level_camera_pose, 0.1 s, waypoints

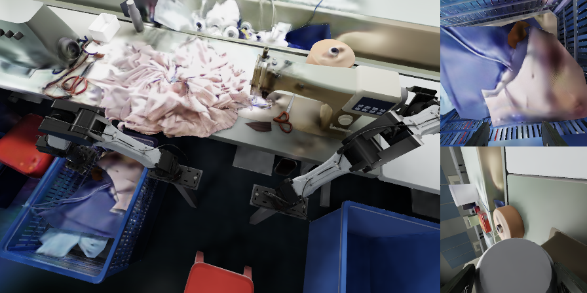R 647 625 468, 13 54 83, -17 84 -52, 84. L -589 902 328, -18 98 3, 40 4 92, 54. Camera 833, 0 91 42, 100 0 0
R662656367513554583483584448084 L353725332482598503540504592054

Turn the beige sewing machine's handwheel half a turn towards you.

R661658369513527595490596474074 L353725332482598503540505592055
